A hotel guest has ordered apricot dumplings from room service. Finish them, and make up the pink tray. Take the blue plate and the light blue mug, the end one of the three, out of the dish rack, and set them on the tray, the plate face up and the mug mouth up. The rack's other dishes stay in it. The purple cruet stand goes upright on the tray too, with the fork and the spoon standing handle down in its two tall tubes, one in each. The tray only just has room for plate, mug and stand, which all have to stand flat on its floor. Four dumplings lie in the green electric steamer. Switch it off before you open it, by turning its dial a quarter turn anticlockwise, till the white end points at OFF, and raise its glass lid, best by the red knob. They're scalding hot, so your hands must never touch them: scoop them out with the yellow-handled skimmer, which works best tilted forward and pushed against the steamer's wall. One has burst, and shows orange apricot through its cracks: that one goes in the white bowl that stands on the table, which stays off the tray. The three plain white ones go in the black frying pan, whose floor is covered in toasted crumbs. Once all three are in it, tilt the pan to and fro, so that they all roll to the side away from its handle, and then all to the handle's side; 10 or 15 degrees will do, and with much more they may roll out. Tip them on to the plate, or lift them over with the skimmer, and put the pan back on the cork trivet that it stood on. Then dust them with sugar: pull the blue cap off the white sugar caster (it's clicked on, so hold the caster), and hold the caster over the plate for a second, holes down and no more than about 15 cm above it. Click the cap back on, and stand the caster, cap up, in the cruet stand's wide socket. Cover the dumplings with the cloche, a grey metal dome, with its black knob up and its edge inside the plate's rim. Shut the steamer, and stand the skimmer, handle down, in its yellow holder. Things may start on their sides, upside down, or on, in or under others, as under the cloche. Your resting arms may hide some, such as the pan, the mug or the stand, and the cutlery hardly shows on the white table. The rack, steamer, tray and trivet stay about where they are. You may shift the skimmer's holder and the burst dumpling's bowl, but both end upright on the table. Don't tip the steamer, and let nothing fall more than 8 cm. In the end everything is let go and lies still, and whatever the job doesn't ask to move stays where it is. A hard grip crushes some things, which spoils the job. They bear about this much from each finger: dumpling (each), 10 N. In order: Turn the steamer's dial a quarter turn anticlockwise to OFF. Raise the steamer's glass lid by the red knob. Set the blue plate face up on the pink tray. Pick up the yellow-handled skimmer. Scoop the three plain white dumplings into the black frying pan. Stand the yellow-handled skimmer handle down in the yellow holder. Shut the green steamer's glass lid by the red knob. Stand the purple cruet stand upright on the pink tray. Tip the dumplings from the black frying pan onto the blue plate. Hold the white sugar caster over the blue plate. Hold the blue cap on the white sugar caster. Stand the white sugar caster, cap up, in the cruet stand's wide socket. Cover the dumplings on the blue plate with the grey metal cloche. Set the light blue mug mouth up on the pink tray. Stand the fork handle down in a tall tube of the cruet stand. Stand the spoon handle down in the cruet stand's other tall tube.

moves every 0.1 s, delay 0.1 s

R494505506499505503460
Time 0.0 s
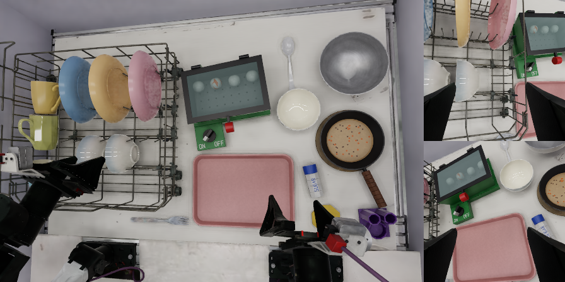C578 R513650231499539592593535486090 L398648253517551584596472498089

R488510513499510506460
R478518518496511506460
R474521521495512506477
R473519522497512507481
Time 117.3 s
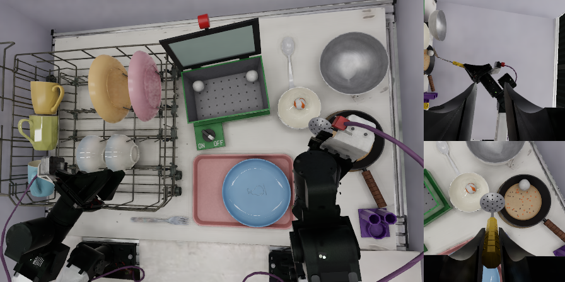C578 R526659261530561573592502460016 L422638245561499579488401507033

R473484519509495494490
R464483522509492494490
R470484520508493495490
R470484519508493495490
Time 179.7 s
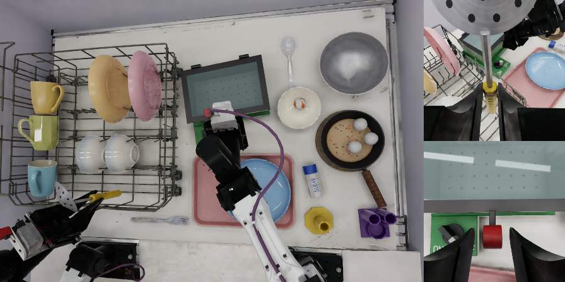C578 R474697276489558581599501513046 L410641232570513570571501429016

R503501499
R502500499
R502499499
R504497491499501499500
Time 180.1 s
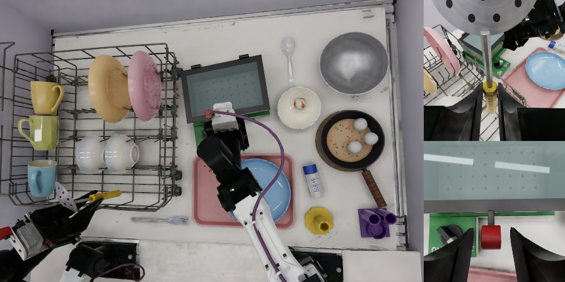C578 R474697277490558581599501512046 L410641232570513570571501429016

R505495484498501498500
R505495484
R503487481
R502484479499500501500
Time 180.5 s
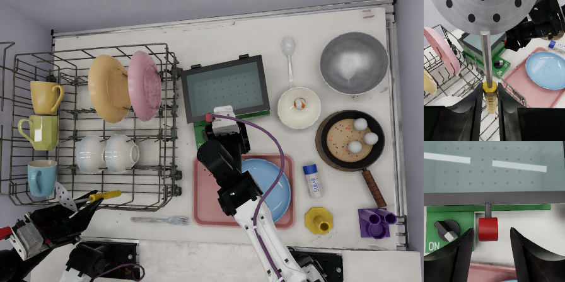C578 R475696274491558581599499512046 L410641232570513570571501429016

R502484479
R501485480499500502500
R501492487
R502499490
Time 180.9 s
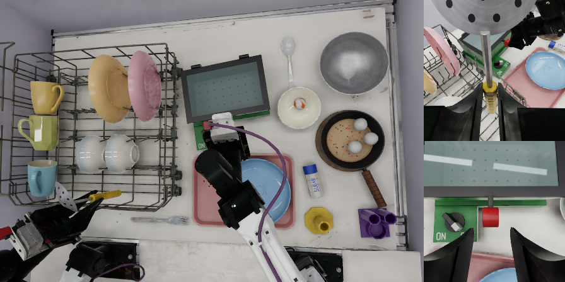C578 R475690270489556582599499513046 L410641232570513570571501429016

R502503492
R501503493
R501501494
R500500495
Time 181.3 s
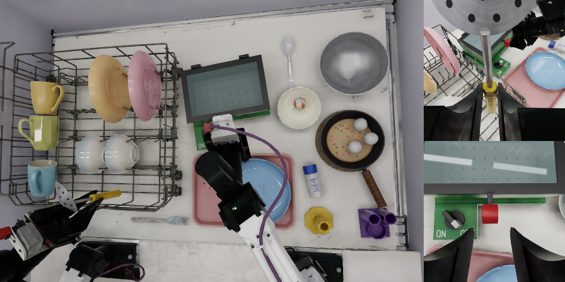C578 R476691269490557582599499513046 L410641232570513570571501429016

R500500495
R500498497
R500498498
hold
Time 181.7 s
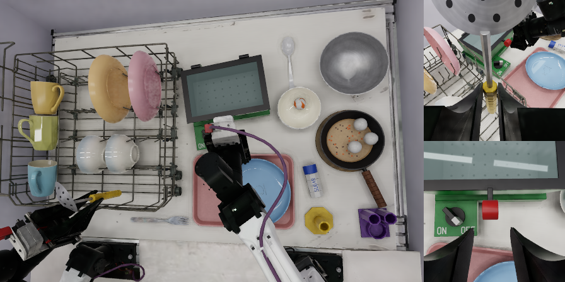C578 R476691268490558581599500512046 L410641232570513570571501429016

hold
hold
hold
R509506490494497498540
R519512480488496497540
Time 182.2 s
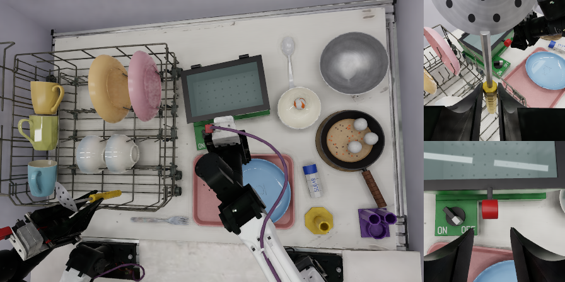C578 R476691267490558580599500512058 L410641232570513570571501429016

R521514477486495496529
R529513474484495496500
R534513473482495496500
R539514469481495496500
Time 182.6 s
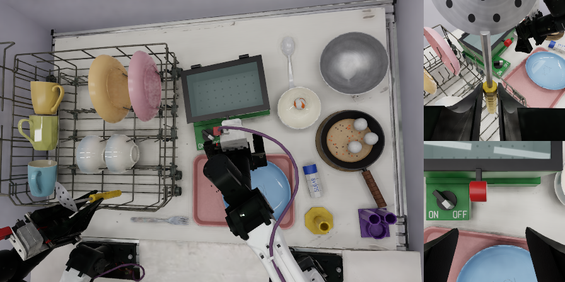C578 R482692262490566574599500514086 L410641232570513570571501429016

R530511475484495497500
R529511474484494497500
R531511473483494497500
R537510472483494497500
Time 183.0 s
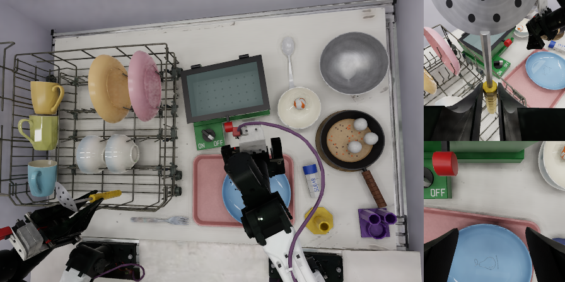C578 R492694255491576564599500514086 L410641232570513570571501429016

R542507471483496498500
R540507470482495498500
R539508469482494498500
R539507470481493498500
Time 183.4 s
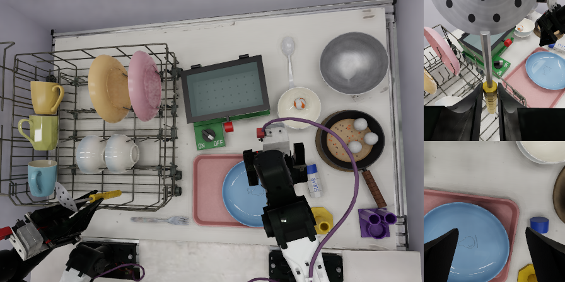C578 R508695247495586551599499512086 L410641232570513570571501429016

R538504472483493499500
R538500473484493499500
R537497476485494500500
R537495478486494500500
